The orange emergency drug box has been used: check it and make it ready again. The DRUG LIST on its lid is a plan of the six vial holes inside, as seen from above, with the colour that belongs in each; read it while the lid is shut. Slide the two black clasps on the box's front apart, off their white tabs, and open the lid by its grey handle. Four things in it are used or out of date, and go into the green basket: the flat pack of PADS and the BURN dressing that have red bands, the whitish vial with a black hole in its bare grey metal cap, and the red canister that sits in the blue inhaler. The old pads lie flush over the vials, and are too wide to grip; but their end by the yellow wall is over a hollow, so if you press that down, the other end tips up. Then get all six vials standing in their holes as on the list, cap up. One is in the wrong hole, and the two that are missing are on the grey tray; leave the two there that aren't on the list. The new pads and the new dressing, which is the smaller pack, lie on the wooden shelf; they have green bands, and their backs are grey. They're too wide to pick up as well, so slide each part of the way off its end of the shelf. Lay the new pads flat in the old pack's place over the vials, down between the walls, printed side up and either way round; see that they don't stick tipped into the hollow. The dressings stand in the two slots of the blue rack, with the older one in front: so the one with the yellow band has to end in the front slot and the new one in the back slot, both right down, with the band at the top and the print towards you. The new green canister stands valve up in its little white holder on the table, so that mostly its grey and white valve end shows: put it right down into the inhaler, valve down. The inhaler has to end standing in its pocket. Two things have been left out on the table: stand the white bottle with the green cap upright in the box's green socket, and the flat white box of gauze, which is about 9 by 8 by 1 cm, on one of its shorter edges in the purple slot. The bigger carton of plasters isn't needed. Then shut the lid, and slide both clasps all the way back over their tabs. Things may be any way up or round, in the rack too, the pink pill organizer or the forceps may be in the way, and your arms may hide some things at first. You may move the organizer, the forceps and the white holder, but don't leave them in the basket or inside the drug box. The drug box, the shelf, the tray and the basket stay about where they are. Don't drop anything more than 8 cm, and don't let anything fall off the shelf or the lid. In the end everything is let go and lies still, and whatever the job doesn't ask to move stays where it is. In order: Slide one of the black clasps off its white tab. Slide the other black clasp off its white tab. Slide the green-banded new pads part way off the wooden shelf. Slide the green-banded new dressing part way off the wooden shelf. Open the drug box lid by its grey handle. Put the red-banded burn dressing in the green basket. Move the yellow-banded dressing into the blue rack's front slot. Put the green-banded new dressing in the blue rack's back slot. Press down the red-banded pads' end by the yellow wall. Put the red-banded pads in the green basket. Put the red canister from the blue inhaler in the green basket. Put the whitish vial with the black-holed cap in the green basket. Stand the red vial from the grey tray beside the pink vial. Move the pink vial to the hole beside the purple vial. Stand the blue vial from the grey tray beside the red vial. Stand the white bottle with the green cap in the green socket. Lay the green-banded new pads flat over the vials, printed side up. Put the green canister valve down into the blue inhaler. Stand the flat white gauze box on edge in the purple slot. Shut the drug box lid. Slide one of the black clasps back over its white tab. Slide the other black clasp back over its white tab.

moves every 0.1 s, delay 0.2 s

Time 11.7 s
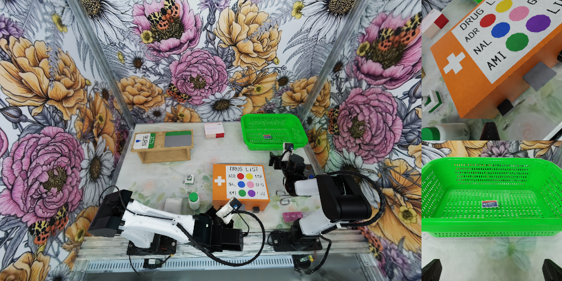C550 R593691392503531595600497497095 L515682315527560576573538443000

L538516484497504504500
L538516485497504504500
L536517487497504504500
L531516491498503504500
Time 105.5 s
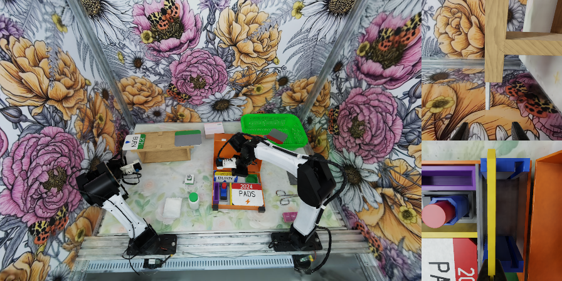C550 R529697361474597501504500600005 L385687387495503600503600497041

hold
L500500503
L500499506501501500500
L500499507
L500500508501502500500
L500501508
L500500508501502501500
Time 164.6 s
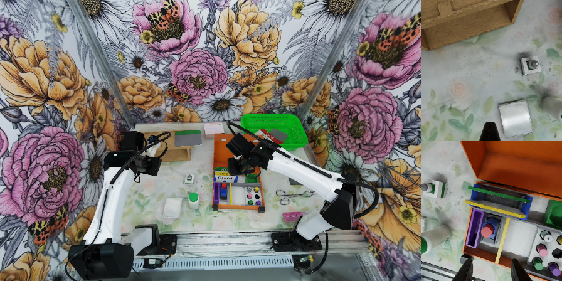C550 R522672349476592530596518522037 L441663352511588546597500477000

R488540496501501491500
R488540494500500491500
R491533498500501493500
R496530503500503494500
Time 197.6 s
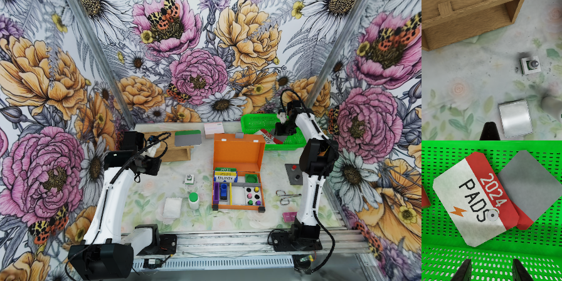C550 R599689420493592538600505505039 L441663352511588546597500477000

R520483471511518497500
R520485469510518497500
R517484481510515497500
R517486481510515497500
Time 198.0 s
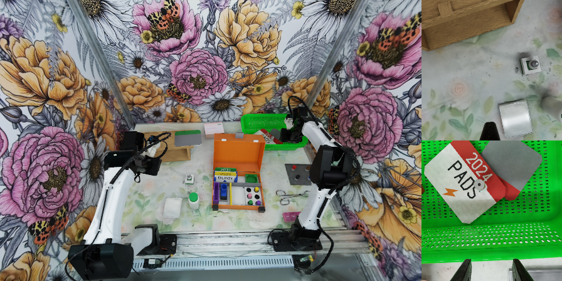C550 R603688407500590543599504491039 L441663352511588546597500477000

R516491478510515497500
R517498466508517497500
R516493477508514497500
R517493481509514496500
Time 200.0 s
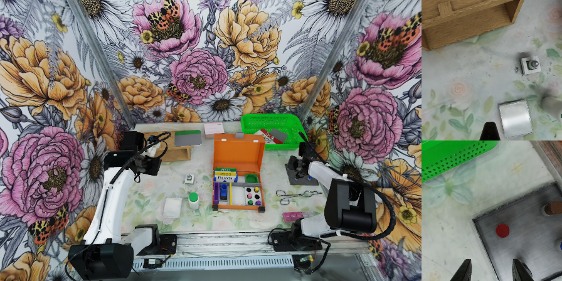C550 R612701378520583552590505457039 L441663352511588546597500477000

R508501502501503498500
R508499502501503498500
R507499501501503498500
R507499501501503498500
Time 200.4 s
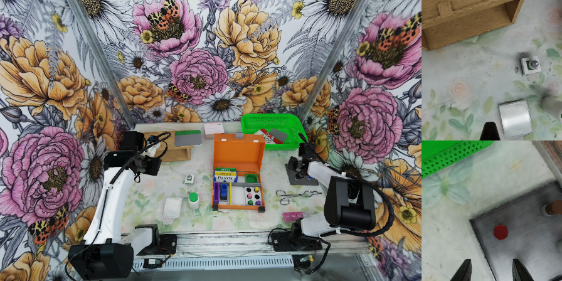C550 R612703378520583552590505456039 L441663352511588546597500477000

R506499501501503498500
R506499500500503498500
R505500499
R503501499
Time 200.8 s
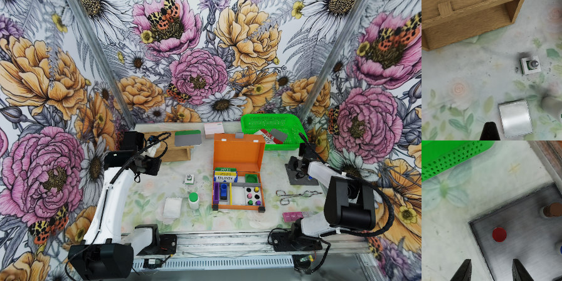C550 R613702378522583552590505456039 L441663352511588546597500477000

hold
hold
hold
hold
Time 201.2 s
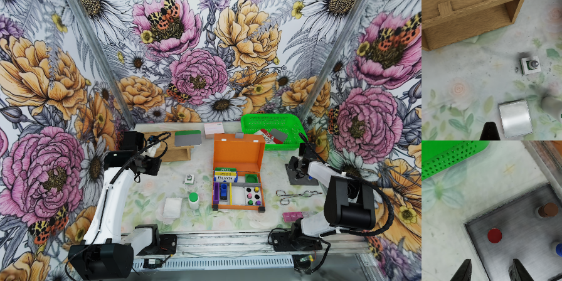C550 R614703378523583551589503454039 L441663352511588546597500477000

hold
R501502502
R502504504499500500500
R502504505
R503503506499500500500
R504500508500501500500
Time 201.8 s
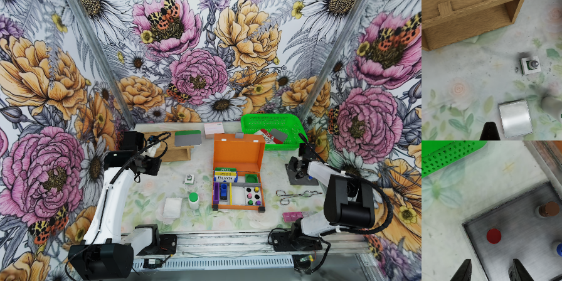C550 R614705378523584549589503454039 L441663352511588546597500477000

R505498510
R505498511500501500500
R505498511
R504498510500500500500
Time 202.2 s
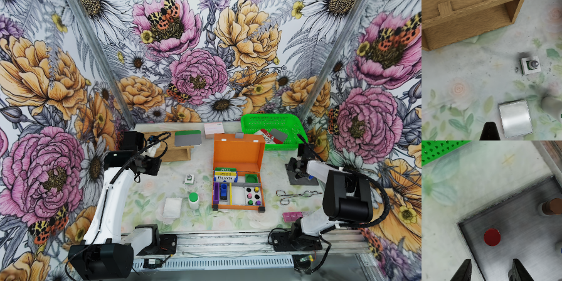C550 R615707378523585547588502453039 L441663352511588546597500477000

R504500509
R504500509499500500500
R503500509
R503500509500500500500
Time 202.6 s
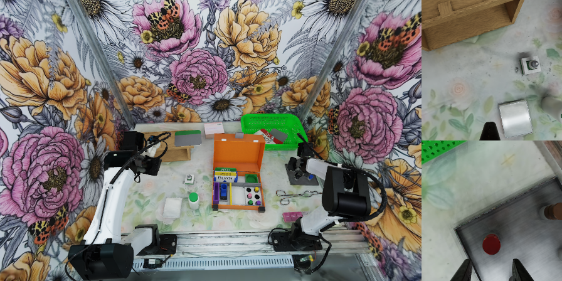C550 R615710379523586545588501452039 L441663352511588546597500477000

R503501508499500500500
R503500508
R504500509499500500500
R504500508
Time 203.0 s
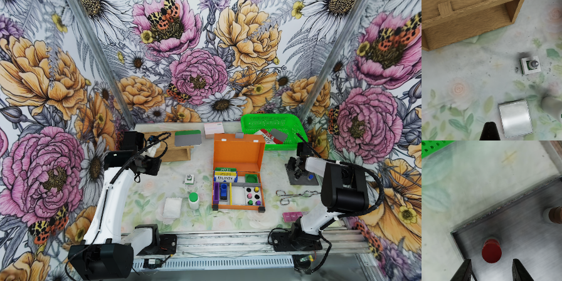C550 R616712381523588543588501452039 L441663352511588546597500477000

R504501508
R503499506
R502497506
R502494507
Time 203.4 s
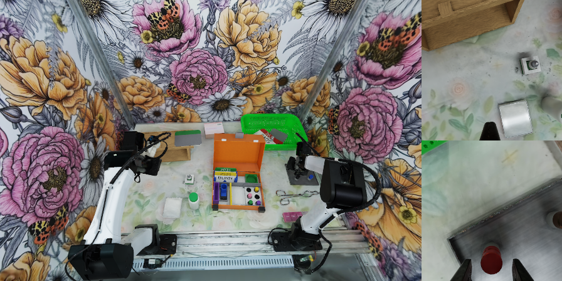C550 R616714381523588541588500452039 L441663352511588546597500477000

R502494507
R502494506
R502494506
R501495505
R500497503
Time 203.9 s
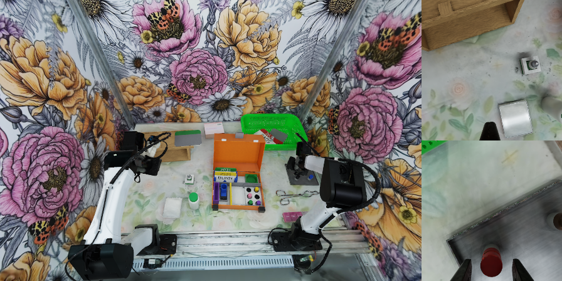C550 R617713382523588542588500452039 L441663352511588546597500477000

hold
hold
hold
R500501499499500501460
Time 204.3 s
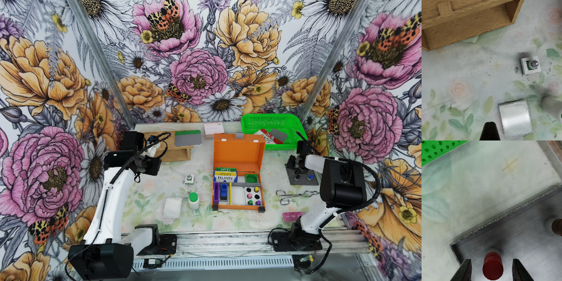C550 R617712383523587543588501452039 L441663352511588546597500477000

R500501499499500501460
R499501499499500501482
R499501498499500501484
R499501499499500501484
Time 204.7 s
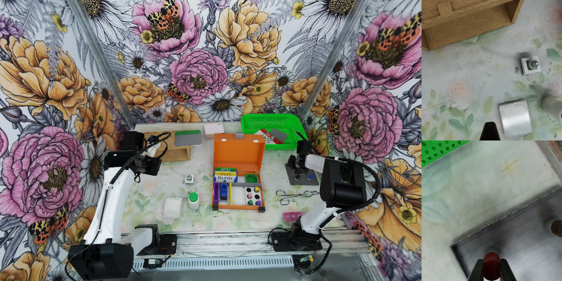C550 R617712383523587543587500452017 L441663352511588546597500477000

R499501499499500500484
hold
hold
hold
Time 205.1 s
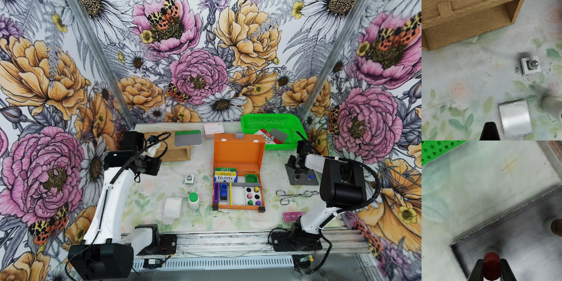C550 R617712383523588542587500452017 L441663352511588546597500477000

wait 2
R498489497498500501490
R498478494
R489469491499498501490
R478463490502496500490
R467465487503494500490
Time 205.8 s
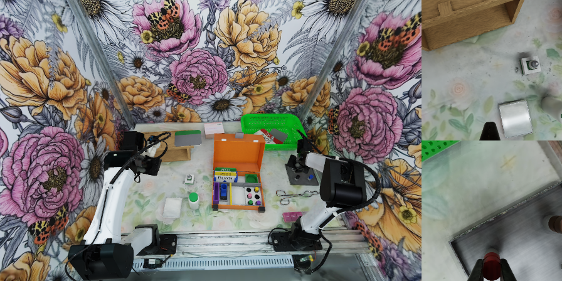C550 R617710382522589539587499451017 L441663352511588546597500477000

R460472486504493500490
R460480482503494500490
R462487477502496500490
R463490474502496500490
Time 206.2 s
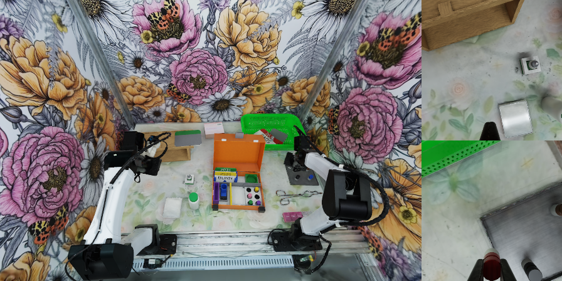C550 R605700379518588544592501461017 L441663352511588546597500477000

R464490475502497500490
R464490476503497500490
R465490477504497501490
R466492476504497501490
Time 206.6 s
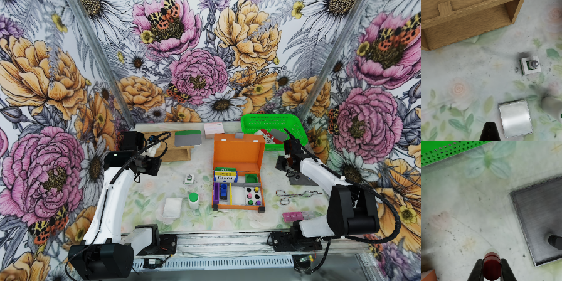C550 R591696373513587547595503469017 L441663352511588546597500477000

R480494482503500500490
R480495483503500500490
R476496482504499501490
R468495478505497501490
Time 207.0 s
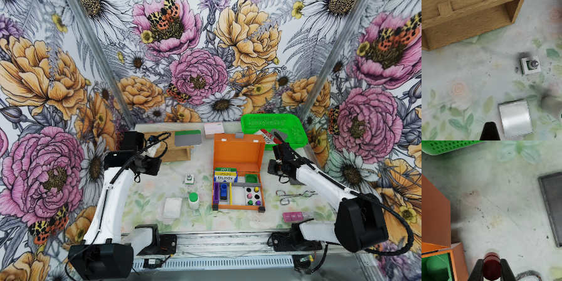C550 R580694368508586550597505475017 L441663352511588546597500477000

R478495483504498501490
R480496484504499501490
R479499483504499502490
R469499479505496502490
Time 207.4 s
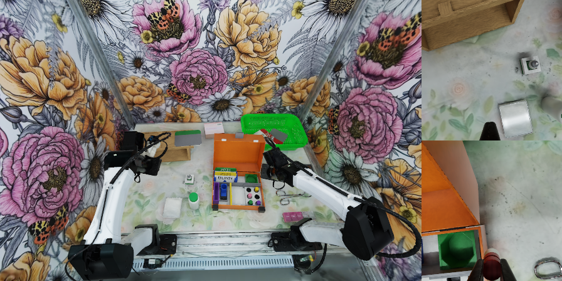C550 R570693362503585552598507482017 L441663352511588546597500477000

R478499484505498502490
R481501486505499503490
R483503486505499503490
R480504486506498503490
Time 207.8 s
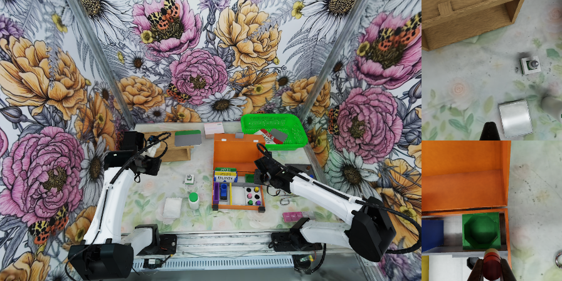C550 R559693356497585553599509491017 L441663352511588546597500477000

R480501489506498504490
R487499495507500504490
R493502499506502503490
R497505500505502503490
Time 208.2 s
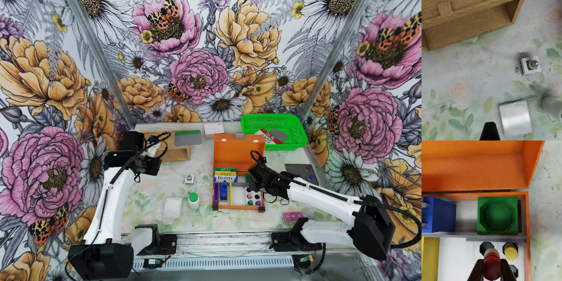C550 R552696351492584554599511497017 L441663352511588546597500477000

R498506501505502502490
R499507501504502502490
R498507501504502501490
R498507501504502501490
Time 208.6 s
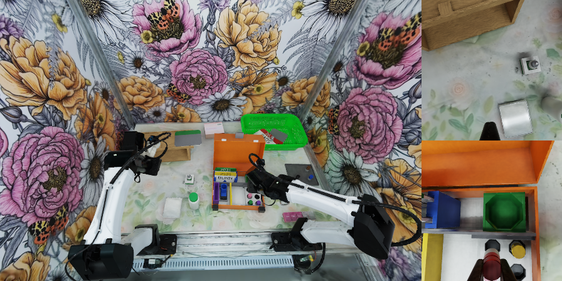C550 R551698350491583555599512498017 L441663352511588546597500477000

R498508500504501501490
R500506501504501501490
R501503502503502501490
R501501503503502501490
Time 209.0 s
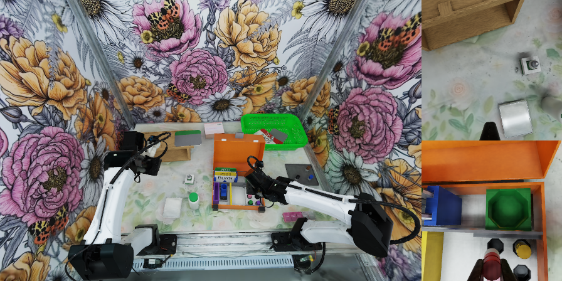C550 R550700349490583555599513498017 L441663352511588546597500477000

R501500503503502501490
R501500502503502501490
R502500502503502500490
R502500501503501500490
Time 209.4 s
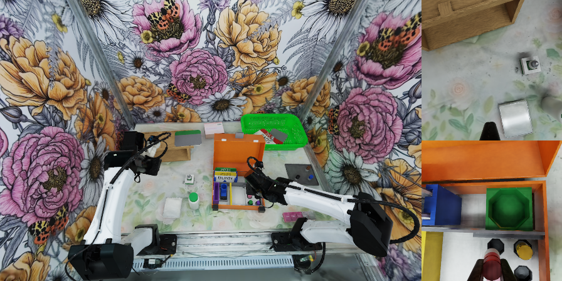C550 R550701349490583555599513498017 L441663352511588546597500477000

R502499501
hold
R500497501
R499497501
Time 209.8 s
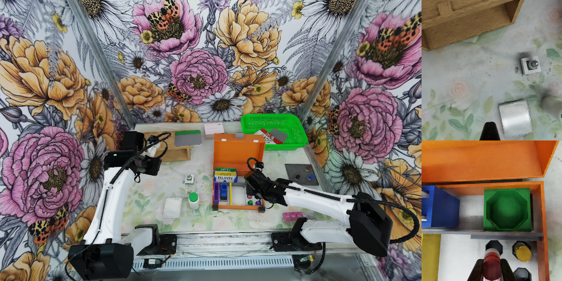C550 R550701350491582557599512497017 L441663352511588546597500477000

hold
hold
hold
hold
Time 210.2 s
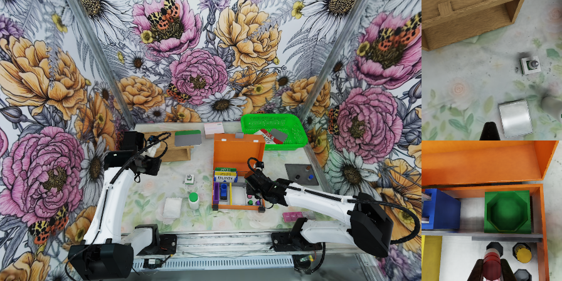C550 R550700350491581558599513497017 L441663352511588546597500477000

R500506499498500498490
R499511499496500496490
R499512499496500496490
R499513500496500495490
R498509501497500496490
R498508502497500497490
R497507503497500497490
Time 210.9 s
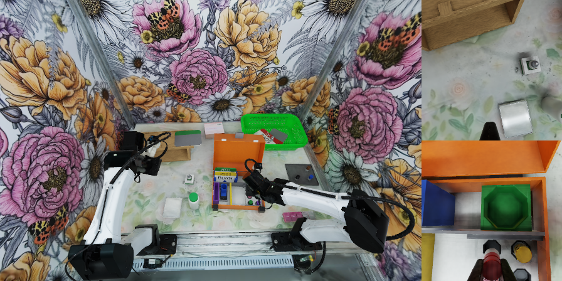C550 R551704349494584554600508497017 L441663352511588546597500477000

R496506504497501497490
R496506505497501497490
R496503504
R497501504
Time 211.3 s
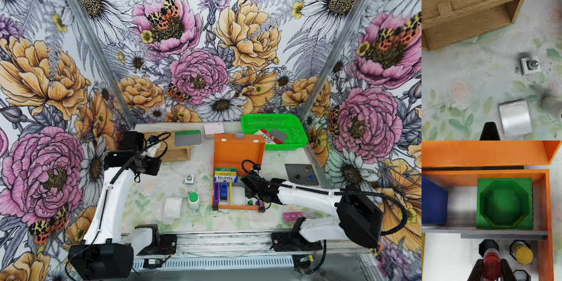C550 R551707349498586552600505497017 L441663352511588546597500477000

R497499503
R497498503
R497498503
R497498503
R499500502
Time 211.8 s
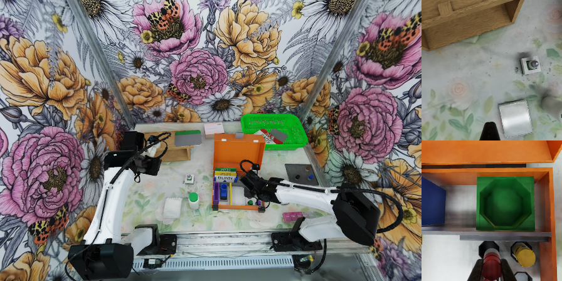C550 R550708349498586551600504497017 L441663352511588546597500477000

hold
R502501500
R501501500
hold
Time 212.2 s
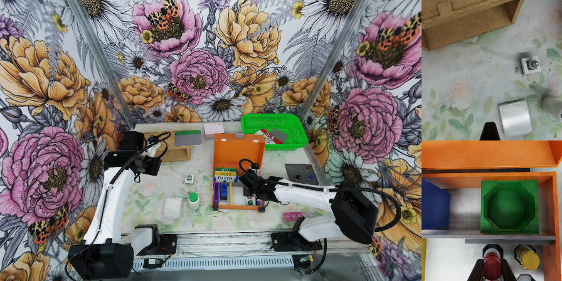C550 R549708350498586551600504497017 L441663352511588546597500477000

hold
hold
hold
hold
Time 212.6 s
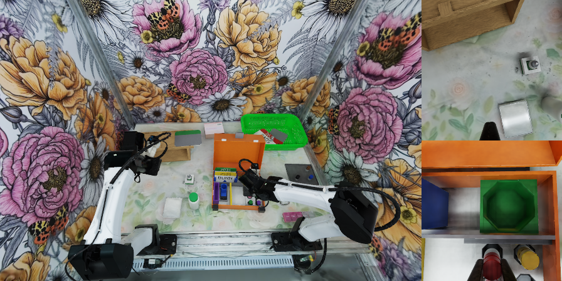C550 R550708350499586551600504497017 L441663352511588546597500477000

R500500501
R500501501
R500502501
R500503501499500499490
R500504501
R499505501498500498490
R499505502
R499507501498500498490
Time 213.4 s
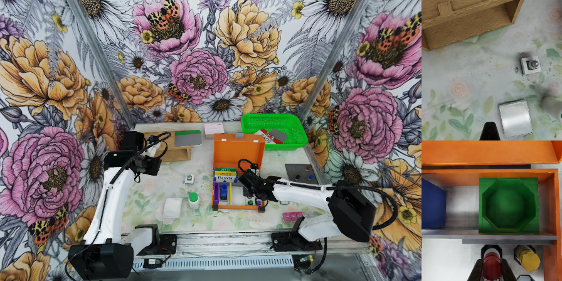C550 R550709350500587550600502496017 L441663352511588546597500477000

R500508500497500498490
R500505500
R500503500
hold
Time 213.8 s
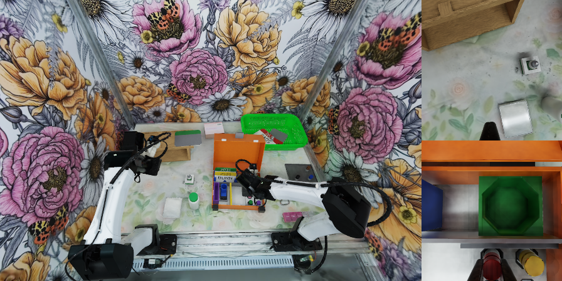C550 R549711350502588548600499496017 L441663352511588546597500477000

hold
R501501499499500500514 L516501502501506500528
R503502498499500499508 L531502504501513500528
R503502497498500499507 L534503505502514500519
R505494491498500498500 L535505507502514500500
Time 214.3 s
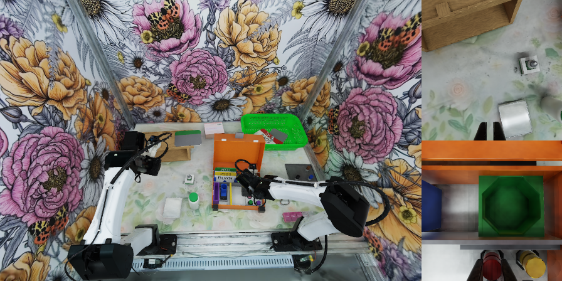C550 R549711350503588548600499496027 L445663352514588546596501471026

R507486485497501497500 L537507508502514500500
R507481483497501497500 L538508507502514500500
R506475481 L539510506502514500500
R507473479499501497500 L539510506502513500500
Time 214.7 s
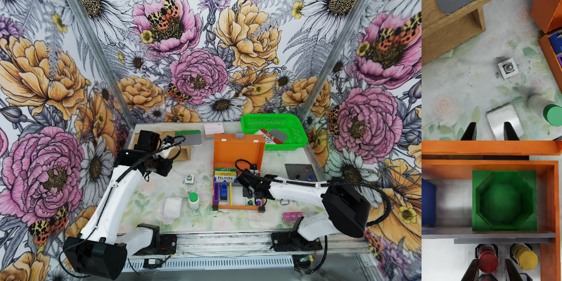C550 R551708348505589546600497496025 L458664353522587544588501453027

R509475478499502497500 L538510506502513500500
R509470476499502496500 L539511506502513499500
R511467473499503496500 L539512505502513499500
R511464470499503496500 L542512504502514499500
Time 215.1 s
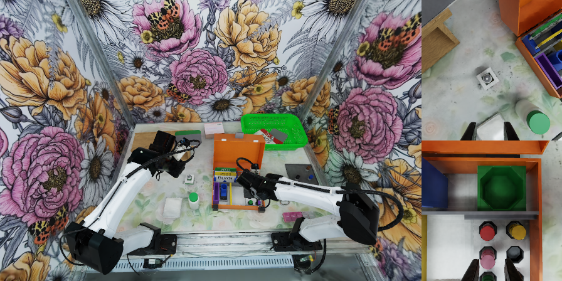C550 R550700343505589545600497496025 L471667354529587540579501439027

R512462470499504496500 L543513503502515499500
R514463470499504496500 L544513502502516499500
R514463470499504496500 L544513501502516499500
R515475478499504496500 L532509501502512499500
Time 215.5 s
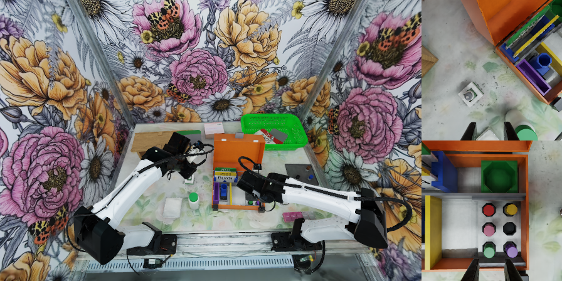C550 R549688335505589545600497495025 L484670354535586536569502428027

R513474479500504496500 L532509500502512498500
R511472478500503497500 L536509499502514498500
R505464475 L544513497502517498500
R498463478501503503500 L547515496502518498500
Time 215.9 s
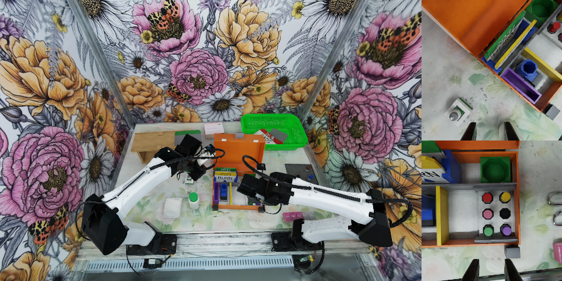C550 R549678328505589545600498494025 L494674353540586532559502420027

R494466480502503505500 L546512497503517497500
R489470482502504508500 L546509497504517497500
R493480487502503505500 L537504499503513497500
R489481488501503507500 L538504499503514496500
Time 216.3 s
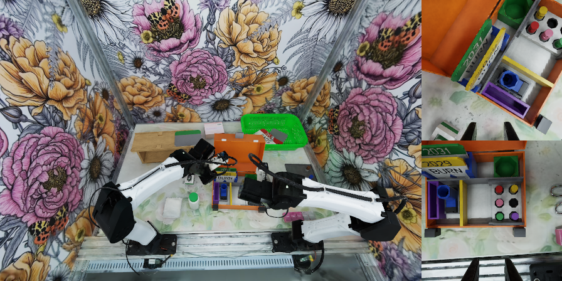C550 R543665321496589546600508495025 L507681350543587523544502410027

R485480488501502509500 L539505497503515496500
R477474486501501512500 L544510494503517496500
R483481489500501510500 L536508494502514497500
R483481488499502510500 L536508494502514496500
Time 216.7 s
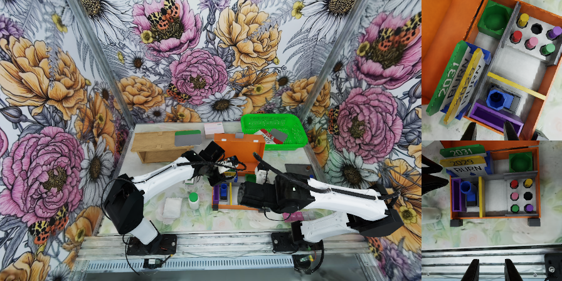C550 R537658317485588546598520494025 L517685349547587518532503405027

R481480485498502510500 L538509493503515496500
R474475481498501513500 L545512490503517496500
R482483486498501510500 L535510492502514497500
R484484485497501509500 L533510493502514496500
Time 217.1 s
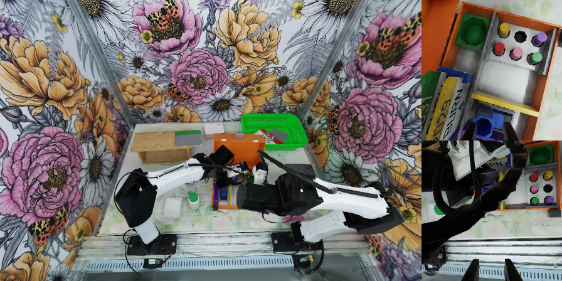C550 R529650312474586545595532494025 L527689346549586512519503402027

R481481483497501510500 L533511493502514496500
R475474477496499513500 L539515491502516496500
R483483483497500509500 L532512492501513497500
R485483483496500509500 L525513494501509497500
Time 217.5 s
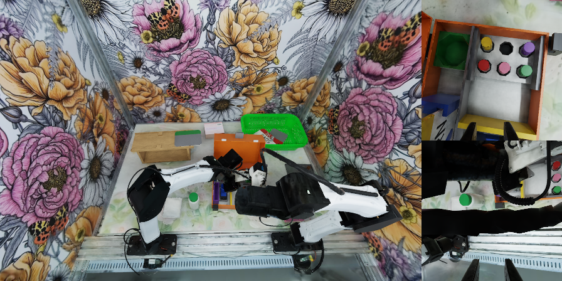C550 R522643307463583542590543493025 L536694344551586507506504400027

R482481481495500510500 L520512497501504497500
R477475475494499513500 L520516498501503498500
R484483481495499509500 L517514497
R485483480494499509500 L511510499
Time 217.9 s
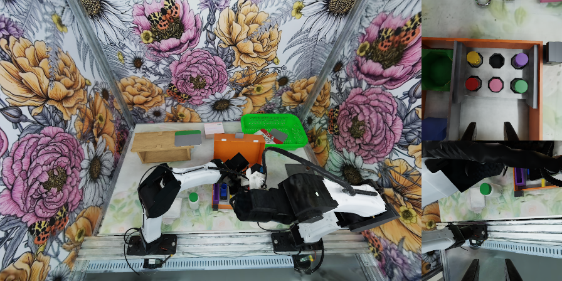C550 R516635301453580538584554491025 L541699342552586504500504400027

R482480478493499510500 L507502501500500499500
R477474472492497512500 L505500501
R484483478493498508500 L504501501
R485483478493497508500 L504501501
